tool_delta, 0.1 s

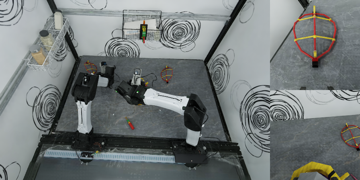R 30 685 518, 19 38 91, 98 -1 -20, 36. L -271 864 706, -62 45 64, 78 46 43, 24. Camera 930, 1 84 55, 100 -1 0

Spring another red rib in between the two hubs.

R505496497513500497464 L490502520498487504499
